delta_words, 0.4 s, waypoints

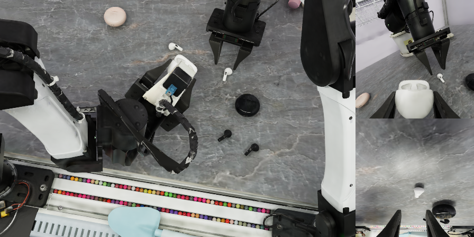R 97 646 443, -13 96 -26, 94 4 -33, 37. L -1 597 377, 52 11 85, 76 39 -52, 49. Camera 695, 0 90 44, 100 0 0

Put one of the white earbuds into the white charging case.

R right 8 down 10 away 2 tipaway 1 ccw 2 tipright 3 open 1 L down 2 tipleft 1 close 42
